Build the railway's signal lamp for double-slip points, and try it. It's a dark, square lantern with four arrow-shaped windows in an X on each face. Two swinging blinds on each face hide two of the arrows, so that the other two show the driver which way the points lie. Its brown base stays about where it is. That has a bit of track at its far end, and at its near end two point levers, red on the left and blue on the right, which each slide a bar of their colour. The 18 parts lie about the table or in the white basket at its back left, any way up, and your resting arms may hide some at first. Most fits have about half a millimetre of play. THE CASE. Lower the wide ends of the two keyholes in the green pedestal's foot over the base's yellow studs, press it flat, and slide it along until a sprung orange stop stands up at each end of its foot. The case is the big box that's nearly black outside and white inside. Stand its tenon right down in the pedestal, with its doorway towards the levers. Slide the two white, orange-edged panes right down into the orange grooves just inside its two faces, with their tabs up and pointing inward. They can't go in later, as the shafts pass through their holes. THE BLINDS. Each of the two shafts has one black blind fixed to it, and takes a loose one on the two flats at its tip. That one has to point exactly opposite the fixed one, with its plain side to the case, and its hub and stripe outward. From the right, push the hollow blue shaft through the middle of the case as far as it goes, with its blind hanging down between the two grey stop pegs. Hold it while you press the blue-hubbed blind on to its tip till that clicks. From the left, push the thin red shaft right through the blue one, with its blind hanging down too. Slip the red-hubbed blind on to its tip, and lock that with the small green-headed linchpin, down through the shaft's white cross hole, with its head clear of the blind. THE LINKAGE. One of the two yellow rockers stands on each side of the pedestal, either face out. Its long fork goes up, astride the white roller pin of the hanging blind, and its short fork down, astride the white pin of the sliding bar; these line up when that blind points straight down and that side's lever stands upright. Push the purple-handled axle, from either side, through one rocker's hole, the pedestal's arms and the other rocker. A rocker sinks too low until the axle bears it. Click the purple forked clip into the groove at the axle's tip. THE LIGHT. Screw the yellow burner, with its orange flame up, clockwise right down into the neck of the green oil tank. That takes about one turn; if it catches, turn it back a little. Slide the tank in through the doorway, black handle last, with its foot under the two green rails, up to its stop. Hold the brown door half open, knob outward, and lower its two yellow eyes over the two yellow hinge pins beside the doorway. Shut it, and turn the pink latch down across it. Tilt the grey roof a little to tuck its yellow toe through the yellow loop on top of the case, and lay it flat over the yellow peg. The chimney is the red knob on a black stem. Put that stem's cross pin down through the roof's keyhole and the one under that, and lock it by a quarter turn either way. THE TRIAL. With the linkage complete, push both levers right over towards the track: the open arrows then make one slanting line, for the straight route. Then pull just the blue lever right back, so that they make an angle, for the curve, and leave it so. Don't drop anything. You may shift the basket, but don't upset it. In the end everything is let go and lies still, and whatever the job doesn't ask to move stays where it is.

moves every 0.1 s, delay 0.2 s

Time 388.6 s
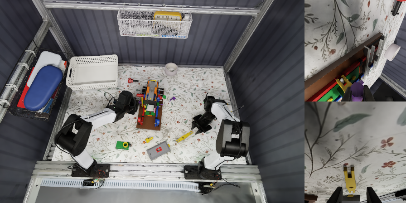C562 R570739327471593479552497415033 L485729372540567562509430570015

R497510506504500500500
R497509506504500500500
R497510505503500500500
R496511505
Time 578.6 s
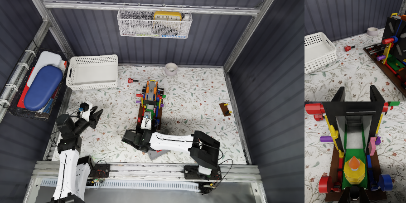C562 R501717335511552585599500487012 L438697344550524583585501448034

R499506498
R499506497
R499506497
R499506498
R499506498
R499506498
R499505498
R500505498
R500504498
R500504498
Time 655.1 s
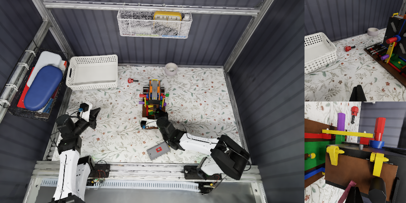C562 R513713351475534591489406532000 L437697344550523583586501449000

R499501499
R500503499499501500500
R500505499
R501507499
R502509498498501499500
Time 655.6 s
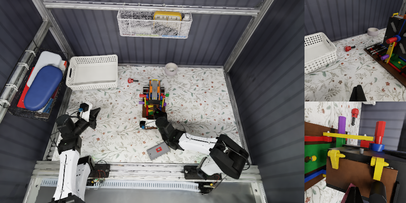C562 R513713351475534591490406532000 L437697344550523583586501449000

R503510498
R503510497
R503510497
R503509497
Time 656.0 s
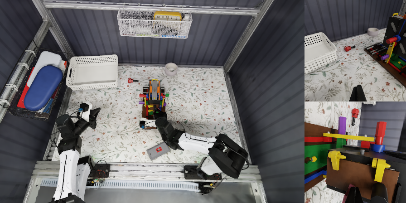C562 R513713352475534591490406532000 L437697344550523583586501449000

R504509497
R504509497
R504509497
R503508498
R502506498
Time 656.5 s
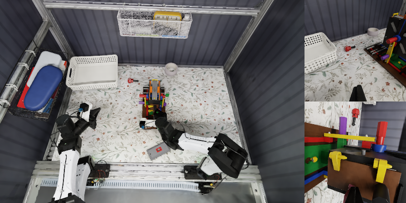C562 R513714352475534591490406533000 L437697344550523583586501449000

R502506498
R502506498
R502506498
R502505499
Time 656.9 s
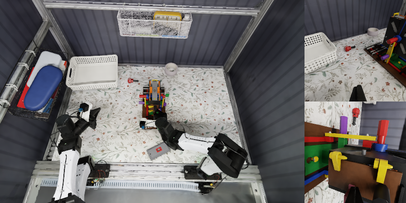C562 R513714351476534591491406533000 L437697344550523583586501449000

R502505499498499498500
R502505499498499498500
R502505499
R502505499
R502505499
R502505498
R501505498
R500504498
R500499499
R500495500500500500500
R500495495
R499495491
R499495490
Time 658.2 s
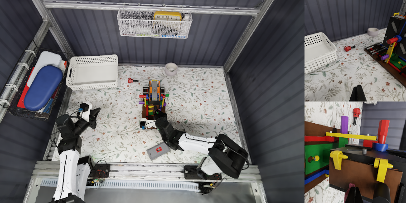C562 R513714351475535590490406533000 L437697344550523583586501449000

R498496491
R499496492
R500496492
R499495491
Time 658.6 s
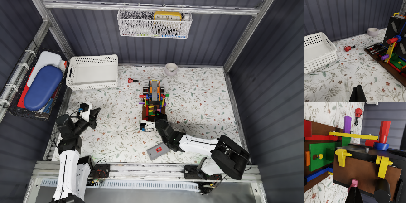C562 R513715348476536590488407534000 L437697344550523583586501449000

R494479495505501507500
R491468501508502511500
R492465505509503512500
R493465508509504513500
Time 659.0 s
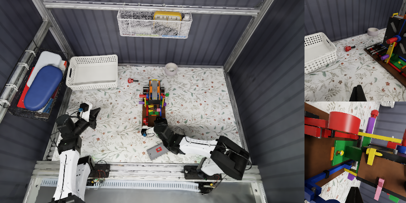C562 R515722343477545586479411541000 L437697344550523583586501449000

R493465509509504512500
R492465509509503512500
R492465509509503512500
R492466508509503512500
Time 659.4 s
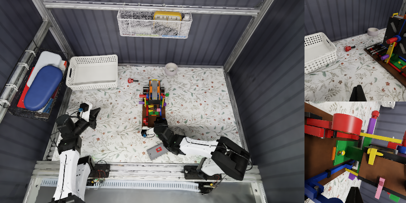C562 R515722343477545586479411541000 L437697344550523583586501449000

R491471508508502511500
R491477507506501509500
R492483505504501507500
R495489503503500505500
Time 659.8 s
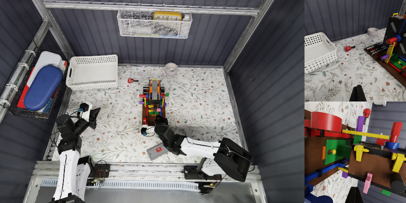C562 R514716344476538590487407535000 L437697344550523583586501449000

R497495501
hold
R500503499
R501504499
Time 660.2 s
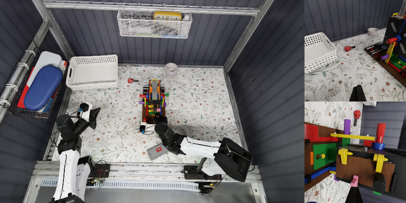C562 R513713345475534591491406533000 L437697344550523583586501449000

R501504499
R501504499
R501504499
R501504499
R501504499
R501504499
R501504499
R501504499
R501504499
R500503499
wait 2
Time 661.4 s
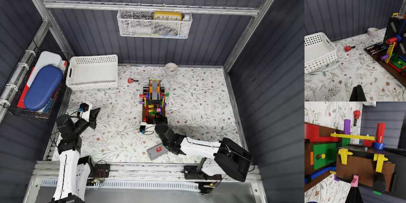C562 R513713345475534591491406533000 L437697344550523583586501449000

hold
R504502491497500501500
R509503482496501502500
R515503482490503508500
R520502487485506513500
R522504494481509516500
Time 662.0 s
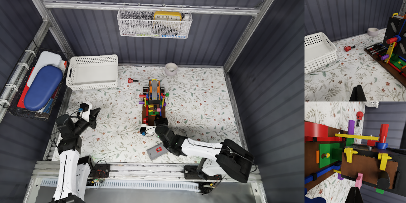C562 R514714341473537589491407536000 L437697344550523583586501449000

R522509495478509516500
R520510495477509516500
R517507495477509517500
R514502496478510519500
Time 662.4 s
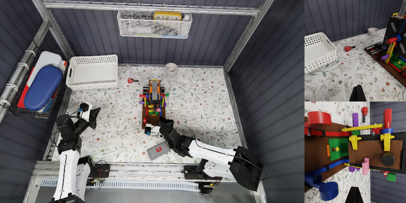C562 R521716339474549584508415552000 L437697344550523583586501449000

R513501496478511519500
R513502496478511519500
R512502497478511519500
R511503498478512519500
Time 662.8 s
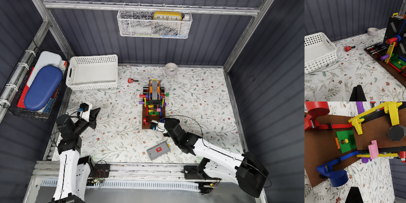C562 R527718338474560575527430566000 L437697344550523583586501449000

R509503499479512519500
R507503500479512519500
R506503501479513518500
R504503503480513518500
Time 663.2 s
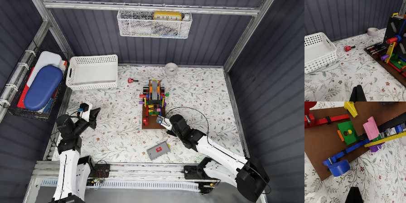C562 R532721338473570566546449573000 L437697344550523583586501449000

R502505504479513518500
R501507505479513517500
R500507506479514517500
R498505506480514517500
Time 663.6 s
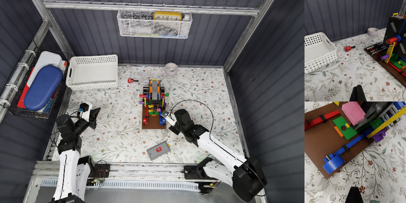C562 R536724340470578555565475572000 L437697344550523583586501449000

R497505506480515517500
R497504507480515517500
R496504508480515517500
R496504508481516517500
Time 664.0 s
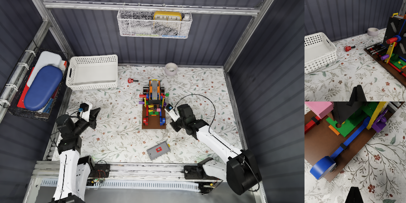C562 R537728342465582545577498564000 L437697344550523583586501449000

R496504508481516516500
R495504508480516516500
R495504509480516516500
R495504509480517516500
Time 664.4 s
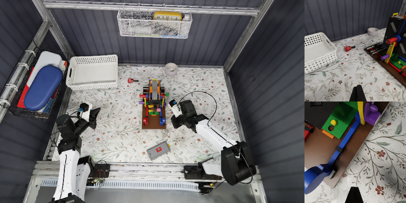C562 R537731345460584536585519549000 L437697344550523583586501449000

R496504507480517516500
R496504507480517516500
R495504508480517516500
R495504508480517515500
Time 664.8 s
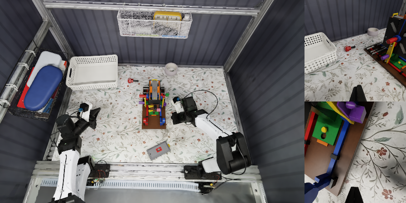C562 R537734348454584528588539529000 L437697344550523583586501449000

R495504508479517515500
R495504508479517515500
R495504508479517515500
R495505507479517515500
